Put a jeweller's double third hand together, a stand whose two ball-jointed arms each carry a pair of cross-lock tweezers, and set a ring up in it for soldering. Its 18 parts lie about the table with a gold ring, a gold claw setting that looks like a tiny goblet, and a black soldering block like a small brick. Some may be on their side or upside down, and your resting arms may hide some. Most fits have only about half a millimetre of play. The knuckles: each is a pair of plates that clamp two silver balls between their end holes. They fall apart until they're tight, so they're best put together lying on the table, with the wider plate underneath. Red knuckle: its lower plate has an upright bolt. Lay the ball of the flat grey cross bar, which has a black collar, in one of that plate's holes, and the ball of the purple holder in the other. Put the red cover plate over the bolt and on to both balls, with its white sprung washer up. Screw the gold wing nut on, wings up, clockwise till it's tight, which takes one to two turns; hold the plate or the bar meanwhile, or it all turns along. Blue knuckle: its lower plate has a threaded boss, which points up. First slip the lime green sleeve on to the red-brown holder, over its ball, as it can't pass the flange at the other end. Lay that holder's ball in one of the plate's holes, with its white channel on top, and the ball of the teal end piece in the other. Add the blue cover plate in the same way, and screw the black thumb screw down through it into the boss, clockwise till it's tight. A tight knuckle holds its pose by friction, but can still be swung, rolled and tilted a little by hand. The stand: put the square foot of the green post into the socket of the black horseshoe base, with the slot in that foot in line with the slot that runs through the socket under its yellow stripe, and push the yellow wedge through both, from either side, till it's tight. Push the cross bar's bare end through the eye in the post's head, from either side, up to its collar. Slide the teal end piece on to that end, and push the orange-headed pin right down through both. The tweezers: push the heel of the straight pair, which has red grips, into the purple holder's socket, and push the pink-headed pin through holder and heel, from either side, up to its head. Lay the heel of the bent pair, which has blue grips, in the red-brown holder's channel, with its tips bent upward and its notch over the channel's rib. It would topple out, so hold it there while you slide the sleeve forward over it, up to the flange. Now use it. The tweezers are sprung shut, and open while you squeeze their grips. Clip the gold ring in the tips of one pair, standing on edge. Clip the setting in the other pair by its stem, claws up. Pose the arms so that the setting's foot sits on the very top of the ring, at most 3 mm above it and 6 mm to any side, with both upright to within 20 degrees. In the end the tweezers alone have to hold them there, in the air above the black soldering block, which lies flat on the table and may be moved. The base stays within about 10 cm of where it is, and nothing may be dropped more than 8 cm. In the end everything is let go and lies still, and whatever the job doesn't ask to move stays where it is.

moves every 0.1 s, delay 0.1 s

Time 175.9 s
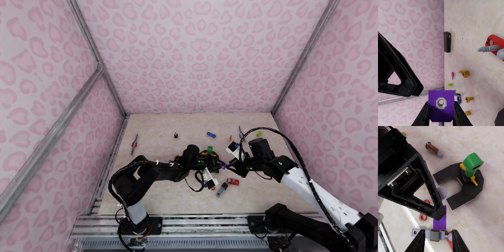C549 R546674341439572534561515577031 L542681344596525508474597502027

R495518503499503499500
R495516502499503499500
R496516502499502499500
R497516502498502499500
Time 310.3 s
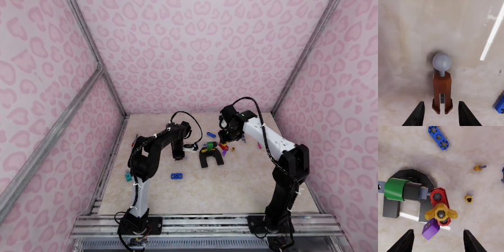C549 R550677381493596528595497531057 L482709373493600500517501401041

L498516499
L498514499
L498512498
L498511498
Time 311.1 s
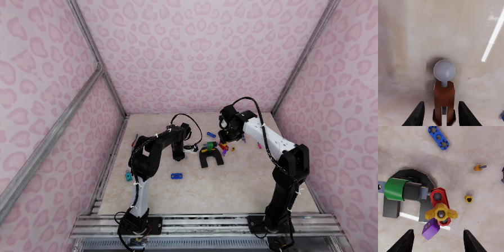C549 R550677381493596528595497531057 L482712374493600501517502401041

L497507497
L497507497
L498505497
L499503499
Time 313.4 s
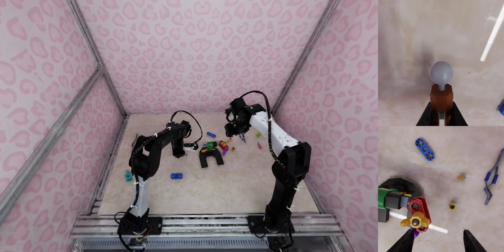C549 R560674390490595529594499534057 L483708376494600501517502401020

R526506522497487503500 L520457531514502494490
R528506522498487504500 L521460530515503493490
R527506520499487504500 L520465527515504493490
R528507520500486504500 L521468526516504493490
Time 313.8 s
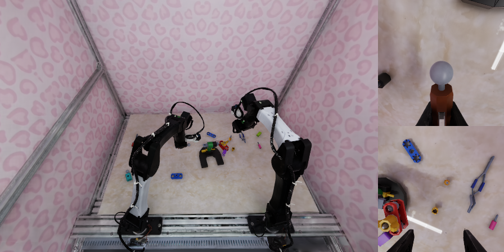C549 R571675397486595527591502542057 L487697385500599513517513402021

R529509519500486504500 L524466527518505492490
R527509518500487505500 L527464529519506491490
R529510517501488505500 L529460529522507490490
R530511516502488505500 L531458529523507489490
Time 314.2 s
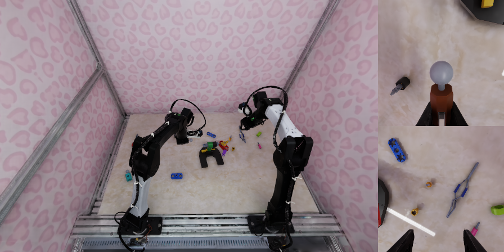C549 R583677404481594527587503549057 L491693391505597523514522403021

R528512515502488505500 L530457527523507489490
R529513515503488505500 L530454524524507488490
R529515514504488505500 L530451523525507488490
R528515512504489505500 L530451520525507488490
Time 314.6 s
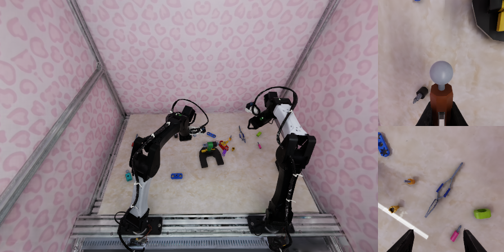C549 R595680408476593528583504556057 L496689397512593535510534407021

R529517513505490505500 L530451519526508488490
R530518515507490505500 L530452517526508488490
R528518514507490504500 L529452515525508488490
R528522514507491504500 L529450514527508487490
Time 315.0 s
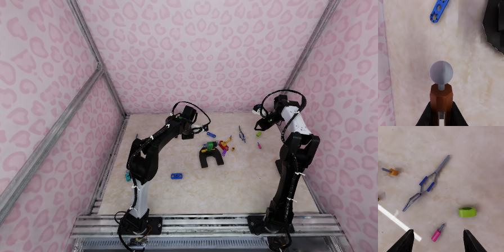C549 R607685411472591530579504561057 L502685400519586547507547412021

R527526513507491504500 L529448512527508487490
R524527512507492504500 L528448510527508487490
R520534509506493504500 L528446510528508487490
R515541506504493504500 L527445507529508486490
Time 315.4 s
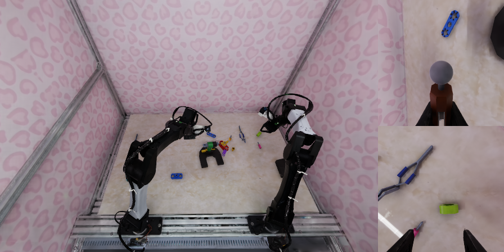C549 R618691413470589535576500565057 L506682402528577557505559419020

R510544505503494504500 L526446505528508487490
R504534505502495504500 L526442502531509486490
R500520504502496503500 L527439499533510485490
R496508504502497503500 L524438491536510484490
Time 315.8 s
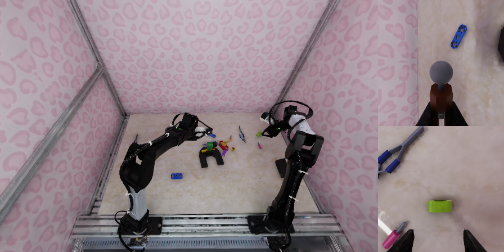C549 R623702414468588536573499568057 L510680401536566566503570429020

R495506502501498504500 L523436486537510483490
R494507500499498504500 L519434479539510482490
R494507498499499504500 L516432476540510482490
R495507498498499504500 L510431469540509482490
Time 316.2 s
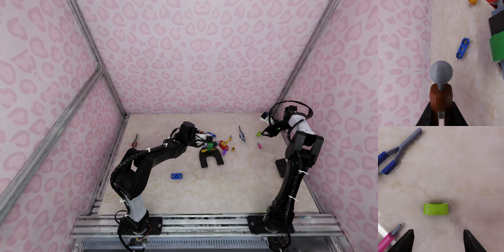C549 R623702415468587538572497569057 L513678395546548574502583445020

R496507498498499503500 L506431464540509481490
R498505499 L501432459539508481490
L498434459537508482490
R501497500 L496436463534506483490
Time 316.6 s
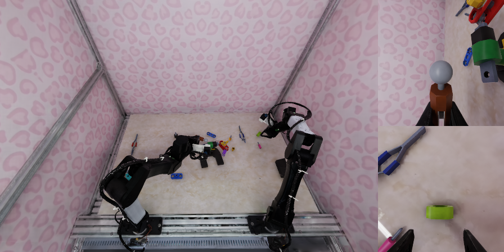C549 R622704415465586536572500570057 L512676383556527579505593464020

R502495501 L496439467531505483490
R502496501 L495443470527504484490
R502496501 L495448473524504486490
R501497501 L495451476521503487490
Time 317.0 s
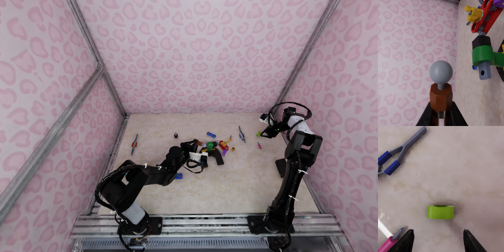C549 R622704415464586536572501570057 L510673375560511579509598480020

R501498501 L496453479519503488490
L497456480517503488490
L497459481516503489490
L497461481515503489490
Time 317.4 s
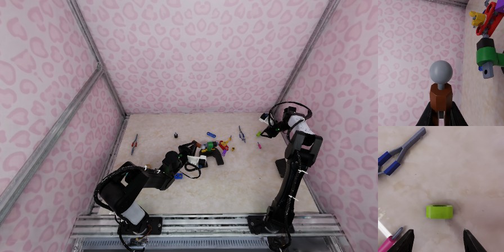C549 R622704415464586536572500570057 L508671371561503579512598487020

L497463481515503490490
L497464482514502490490
L498464485513502490490
L499465487512502491490
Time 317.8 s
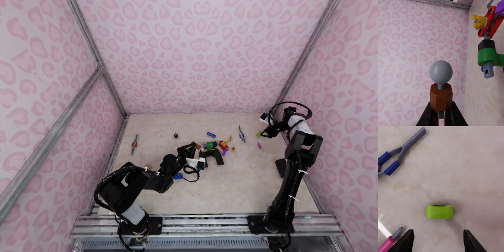C549 R622704415464586536572500570057 L507670369562498578514599491020

L499466489511502491490
L499468490510502492490
L499470490509501492490
L499470490509501492490
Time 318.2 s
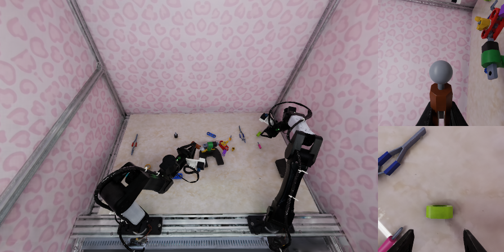C549 R622704415464586536572500570057 L508669368563496578515599494020

L499472491508501493490
L498477494507500494490
L498485497504500496490
L499494499
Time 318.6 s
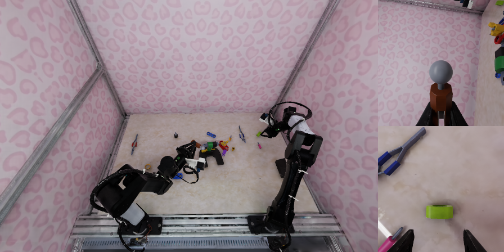C549 R622704415464586536572500570057 L508662366563487576520598500020

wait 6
L500502501
L500502501
L500502501
L500502501
R496507503 L500502501
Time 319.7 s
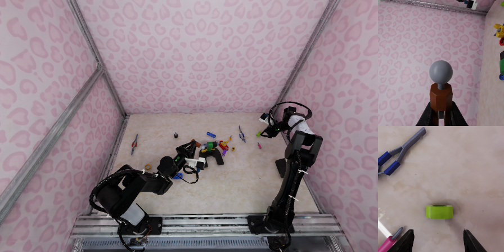C549 R622704415464586536572500570057 L507661366563485576522598501020

R493513506 L500502501
R491518507
R492522507
R490526505
R491526504497501500500
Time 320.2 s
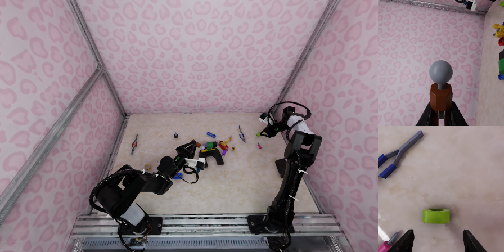C549 R621704417465586538571498570057 L507661366563486576521598501020

R492525503497501500500
R494522503
R494522503
R495520501497501501500
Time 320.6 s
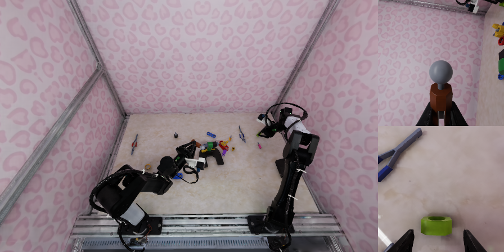C549 R620708418465586538571498570057 L507661366563486576521598500020

R494520500497501501500
R494519500497501501500
R494517500497501500500
R495516500497501500500
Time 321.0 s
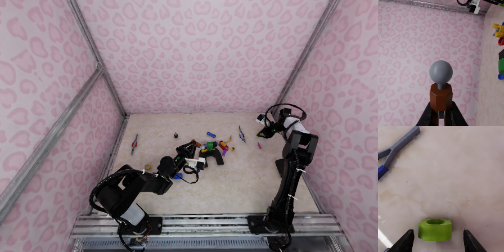C549 R620709419465586538571498570057 L507661366563486576521598500020

R495515499497501500500
R496515498497501501500
R496515498497501501500
R496515498497501501500
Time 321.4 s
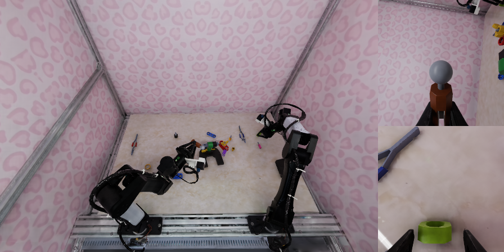C549 R619710419465586538572498570057 L507661366563486576521598500020

R496514498497501501500
R497509499
R499503500
hold
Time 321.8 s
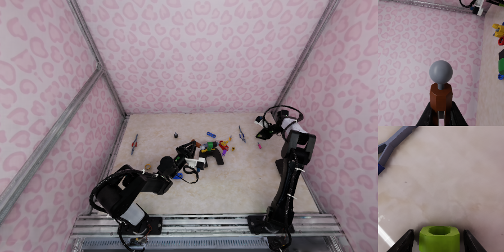C549 R618714418465586536572501569057 L507661366563486576521598500020

R501498500
R501498500
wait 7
R501498500500500499460
R500498500500500499460
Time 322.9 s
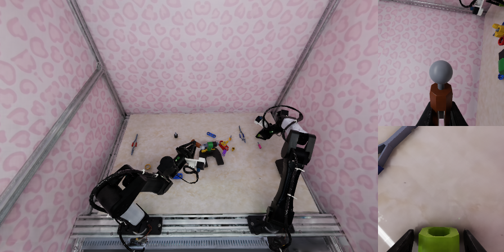C549 R618714419465586536572501569048 L507661366563486576521598500020

R500498500500500500462
R500498500500500500464
R500498500500500500464
R500498500501500500464
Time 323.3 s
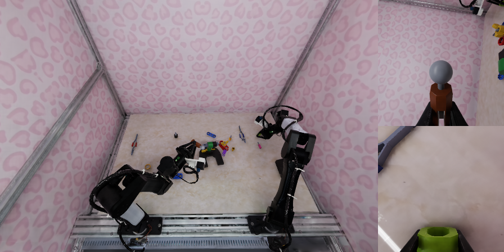C549 R618714419465586536572500569038 L507661366563486576521598500020

R500498501
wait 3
R498482499
R497464499
R486444497500500503490
R477426499502500504490
R461422495501500508490
R448428488499499512490
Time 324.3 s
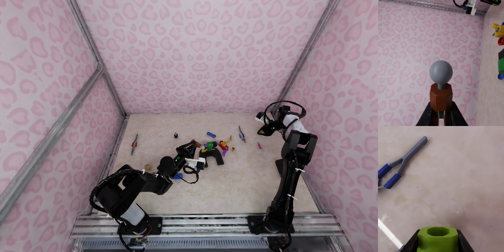C549 R616702418464586535573502569038 L507662366563486576521598500020

R445445484496499515490
R448458482494500516490
R453464483494501515490
R467471489497501512490
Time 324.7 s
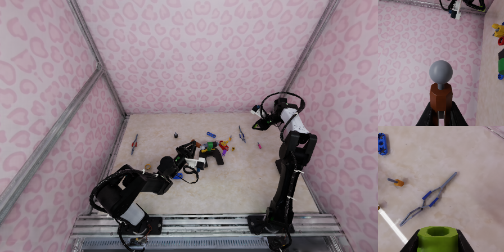C549 R601688415455584532571512569038 L507662366563486576521598500020

R466470488497501512490
R463470486496500513490
R456470483495500515490
R463475485496500513490
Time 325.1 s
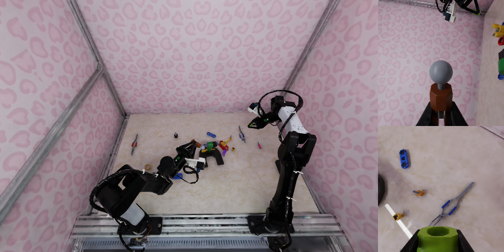C549 R591682412448580529570521568038 L507661366563486576521598500020

R463476483495500513490
R463475483494500513490
R457475480492500515490
R464477483494499513490
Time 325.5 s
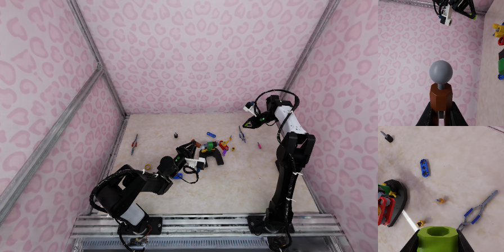C549 R581678408441577525568532566038 L507661366563486576521598500020

R463477480493499513490
R464477479492500514490
R459476475490500515490
R465478480493499513490
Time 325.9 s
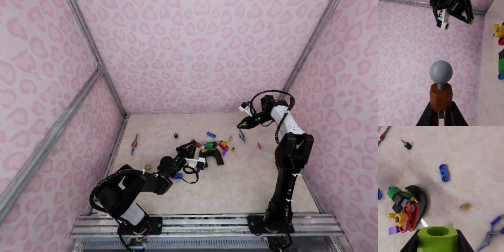C549 R571674403433572518564543563038 L507661366563486576521598500020

R465477479492499513490
R465477476491499514490
R461477472488499515490
R468479477491499512490
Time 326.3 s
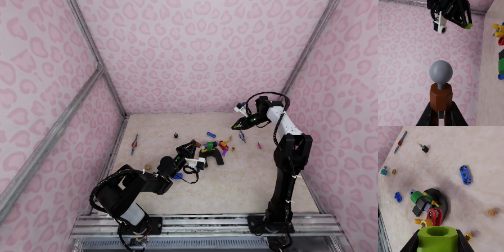C549 R561671397426567511559555559038 L507661366563486576521598500020

R468478477491499513490
R469478474489499513490
R465478471487499514490
R461476468486498515490
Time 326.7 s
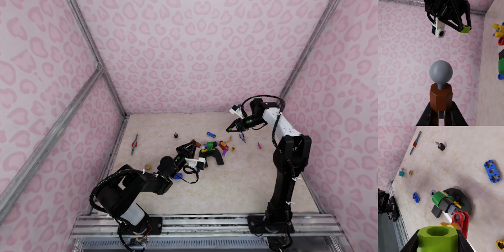C549 R552668390421561504553567552038 L507661366563486576521598500020

R461475465485498515490
R466476468486498514490
R468476468485498514490
R468477467484498514490
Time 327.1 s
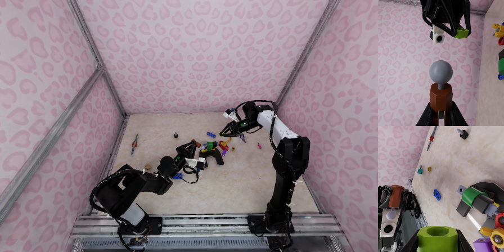C549 R541665380415552493545579541038 L507661366563486576521598500020

R471479470485498513490
R472479467484497513490
R473479466484497513490
R477480469486497512490
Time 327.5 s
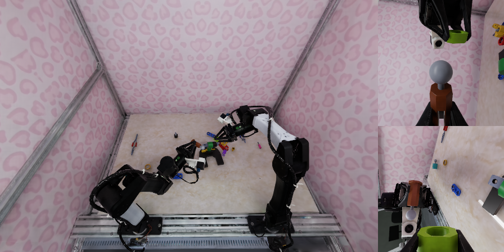C549 R532663370411543483537589528038 L507661366563486576521598500020

R479481470486497511490
R482481474487498511490
R484484476487498510490
R486484479489498509490
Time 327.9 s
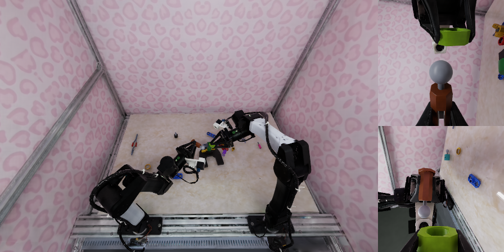C549 R526662361409533475531594515038 L507661366563486576521598500020

R490484487493498508490
R491487490495498507490
R491489491495498507490
R490491490495498507490
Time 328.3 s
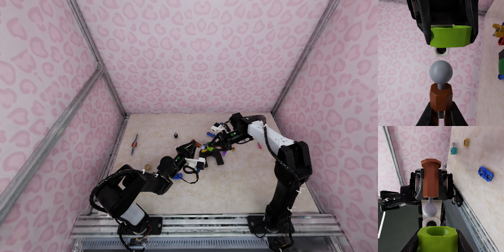C549 R524661357409528471527596507038 L507661366563486576521598500020

R490491490495498506490
R491490491496498506490
R491489492497498507490
R492490492497498507490
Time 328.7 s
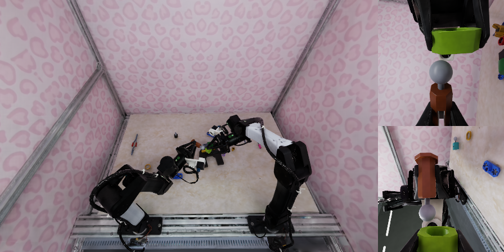C549 R521662354409525468526596501038 L507661366563486576521598500020

R494489494498499506490
R496488496500499506490
R497487497501499505490
R497488497501499505490
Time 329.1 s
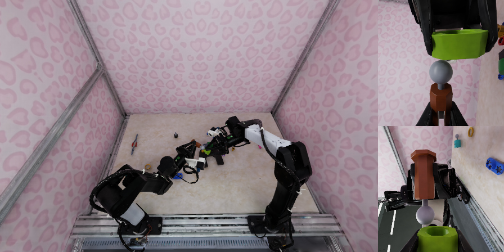C549 R520662353408523467525597498038 L507661366563486576521598500020

R498489497501499505490
R498489497501499505490
R498490497501499504490
R499494498500499503490
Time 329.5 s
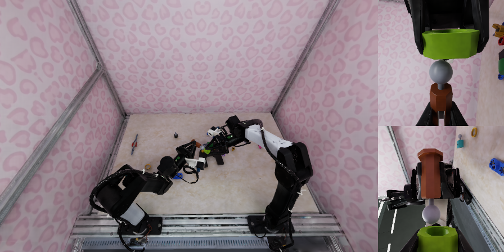C549 R520660353408521467523597499038 L507661366563486576521598500020

R499497499
hold
hold
hold
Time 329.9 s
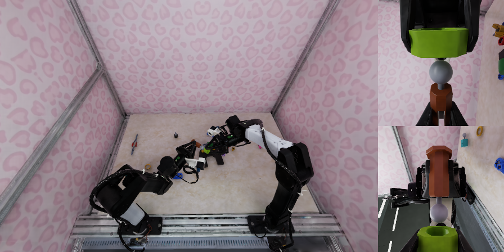C549 R519659352408519467521598499038 L507661366563486576521598500020

hold
R499502501
R498502500502501500490
R494503503
R491503506
R489502510
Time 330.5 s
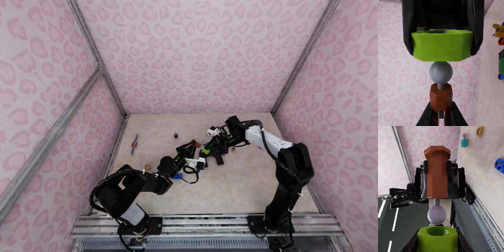C549 R518660352408519467520598499038 L507661366563486576521598500020

R489503512
R492504511
R491505512
R490506513
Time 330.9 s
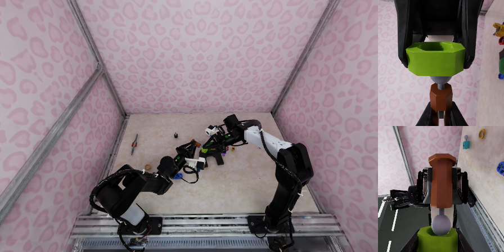C549 R516659353407518467519598500038 L507661366563486577521598501020

R489506514
R490506512 L502500498
R490505511 L503500497
R490504510 L503501497
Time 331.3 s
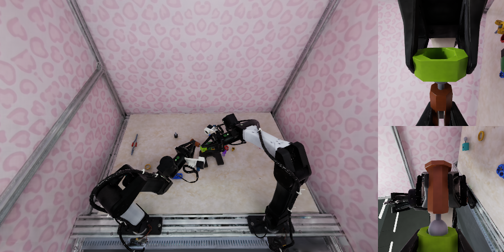C549 R515660355407518467520598498038 L507661366562486577522598501020

R490505511 L503501498
R490505511 L502502499
R492505509 L501502500
R494505508 L499502501
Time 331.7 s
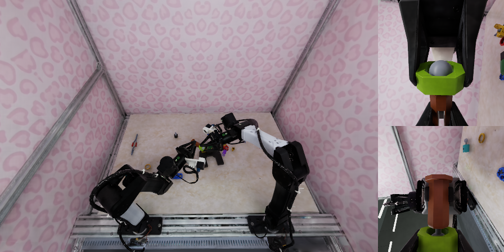C549 R513660357407518467519598499038 L507661366563485576522598501020

R495505507 L499502501
R495504507 L499502501
R495505507 L499502501
R495504507 L499502501
